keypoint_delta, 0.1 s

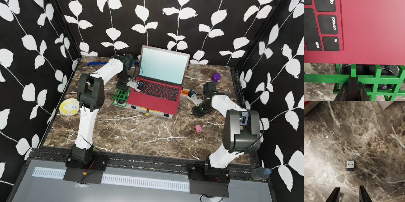R 269 857 471, -16 96 23, 83 0 56, 26. L -152 847 623, -3 100 2, -25 1 -97, 12. Camera 909, 1 84 54, 100 -2 0

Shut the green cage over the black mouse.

R500500500496500497504500502 L500498500504501504502501495
